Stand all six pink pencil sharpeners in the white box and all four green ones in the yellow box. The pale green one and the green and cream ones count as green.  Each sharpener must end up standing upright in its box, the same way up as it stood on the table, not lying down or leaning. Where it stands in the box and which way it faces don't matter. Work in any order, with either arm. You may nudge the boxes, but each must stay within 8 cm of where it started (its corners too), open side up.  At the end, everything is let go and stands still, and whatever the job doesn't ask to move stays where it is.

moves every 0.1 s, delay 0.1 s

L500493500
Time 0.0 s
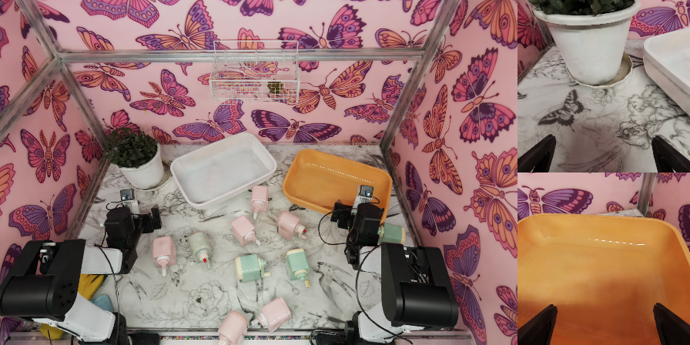C550 R570695380518541589598505479093 L399698382489541591599502511093

L500487499
L503472492498499500500
L506459487498499500500
L515459465495496500500
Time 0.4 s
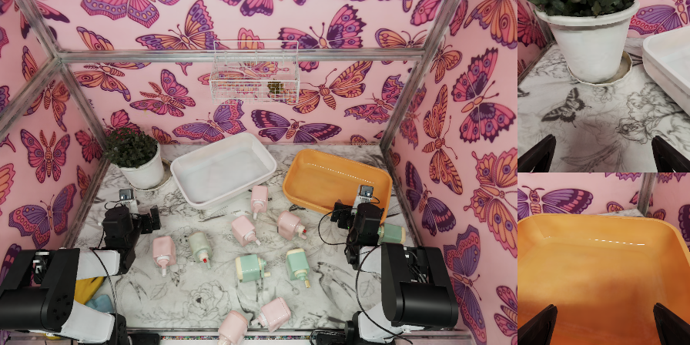C550 R570695380518541589598505479093 L400692380489542590599502511093

L523471445492494500500
L527494423488490501500
L521513411485485503500
L513529412486483505500
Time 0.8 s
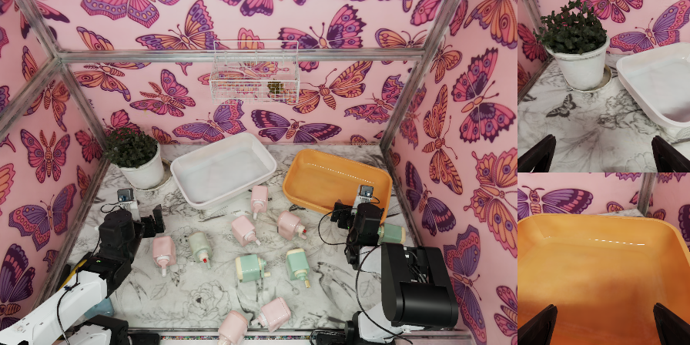C550 R570695380518541589598505479093 L415677362493539592600500508093

L503531419490480508500
L500527443493485505500
L501520466495490501500
L492505487500490498500
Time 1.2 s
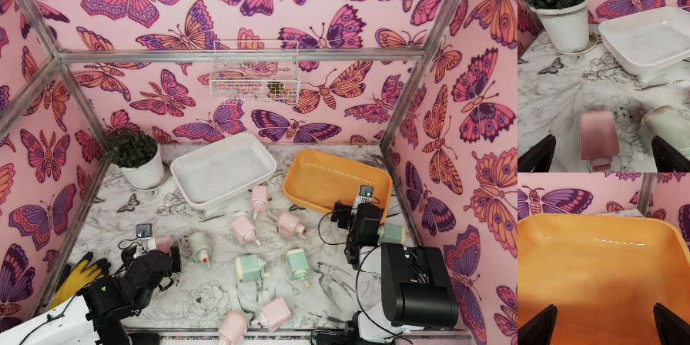C550 R570695380518541589598505479093 L424685342492549587600503508093

L492497496502492497500
L493493499503494498500
L494492500503495499500
L495491501503496500500
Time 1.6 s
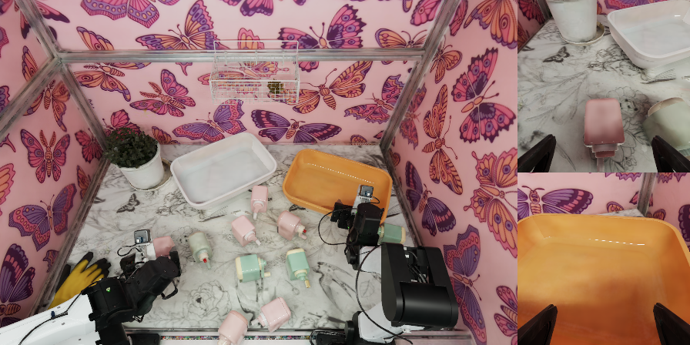C550 R570695380518541589598505479093 L423688340488551585599501514093

L496491501503497501500
L497491501503497501500
L498494501
L498497501
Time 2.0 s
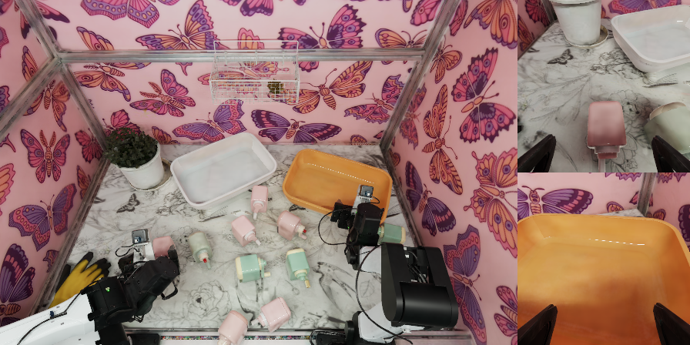C550 R570695380518541589598505479093 L422686340486549586599501516093

hold
hold
hold
hold
hold
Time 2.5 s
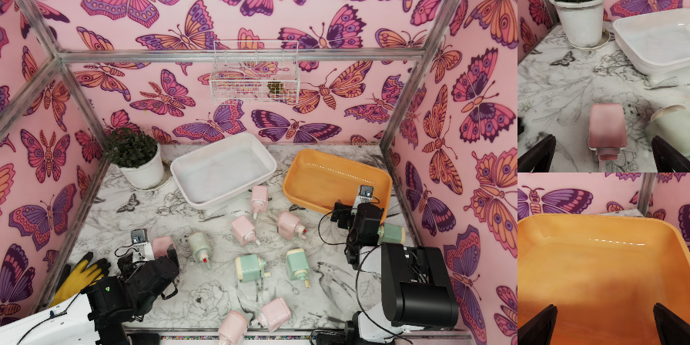C550 R570695380518541589598505479093 L422686340485548586599501517093

hold
L503507506500501499495
L504514512500500498495
L507526521501501497500
L509537526501503496500
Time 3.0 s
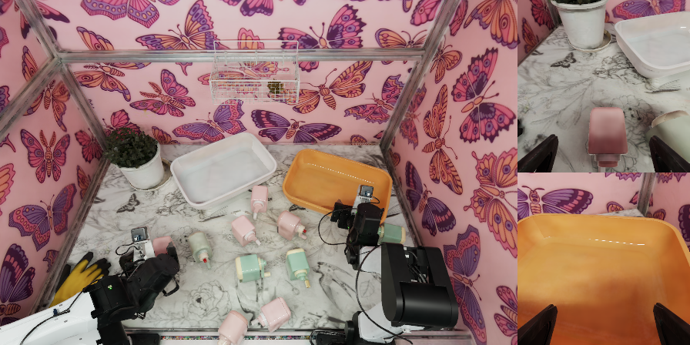C550 R570695380518541589598505479093 L421687342482548586598501520089

L510538525502504496500
L511530525504506494500
L510518518504505494500
L506510512504504495500
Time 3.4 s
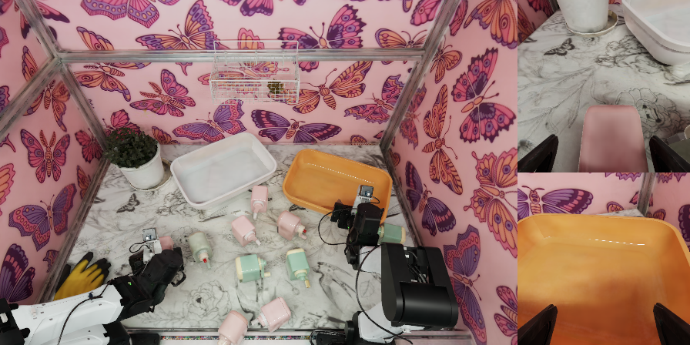C550 R570695380518541589598505479093 L420702349478551583597506522089

L507502507503504496500
L505503503502503497500
L504504500500503498500
L503505498500503498500
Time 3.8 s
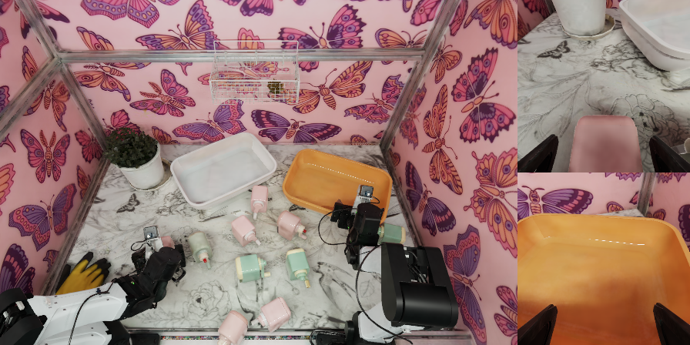C550 R570695380518541589598505479093 L421702351480548585598503521089

L503505497499503498500
L502505497499503499500
L502505498
L502503499
